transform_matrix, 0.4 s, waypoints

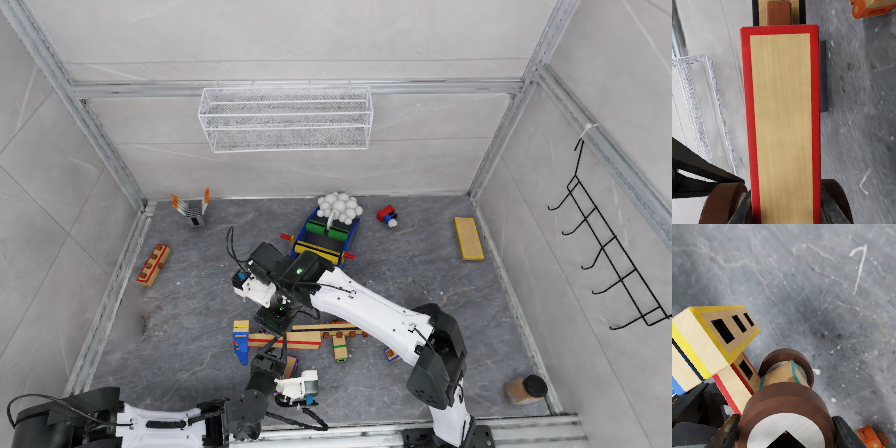R 236 82 179, 3 38 -93, 88 -46 -16, 51. L 205 66 131, 93 -33 -14, -10 16 -98, 31. Camera -67 -30 912, 61 -4 -79, -5 -100 2
right matrix: 0.482 0.875 0.032 0.236 0.805 -0.458 0.377 0.082 0.345 -0.156 -0.926 0.179; gripper: 0.051
left matrix: -0.344 -0.096 0.934 0.205 -0.931 0.161 -0.326 0.066 -0.119 -0.982 -0.145 0.131; gripper: 0.031

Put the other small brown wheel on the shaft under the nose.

right matrix: 0.488 0.872 0.034 0.235 0.804 -0.465 0.370 0.082 0.339 -0.153 -0.928 0.172; gripper: 0.010
left matrix: -0.344 -0.094 0.934 0.205 -0.933 0.151 -0.328 0.064 -0.110 -0.984 -0.140 0.134; gripper: 0.000
